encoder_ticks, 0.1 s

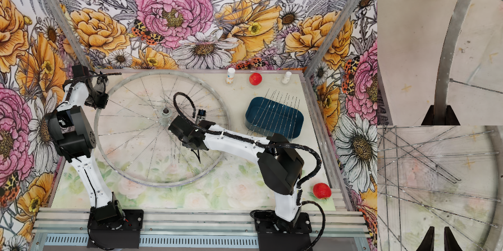R joints 55 113 85 -47 25 62, 301 6 95, 49 -5 -87, -17 -99 -4, 13. L joints 17 124 100 -46 6 30, 482 438 81, 37 0 -93, -22 -97 -9, 13. Camera -124 29 928, 51 1 -86, 2 -100 -1
2679,3329,3016,1514,2336,2756,13,2241,3455,3186,1528,2116,2393,13

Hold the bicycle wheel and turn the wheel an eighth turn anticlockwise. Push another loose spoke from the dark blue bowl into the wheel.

2630,3285,2993,1513,2345,2731,13,2255,3449,3148,1556,2134,2381,8
